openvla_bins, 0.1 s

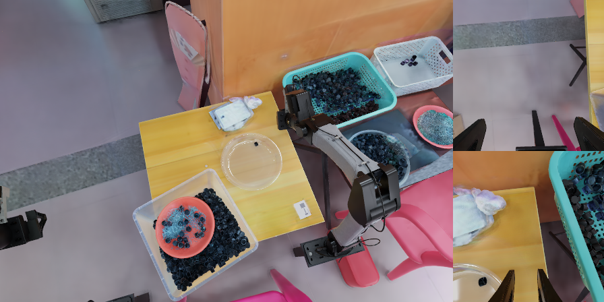R 215 -131 980, -10 -27 96, 99 -14 6, 25. L -515 183 675, -12 -5 99, 97 -23 10, 92. Camera 966, 0 -39 -92

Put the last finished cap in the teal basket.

120 135 132 128 127 125 72 128 128 128 128 128 128 255
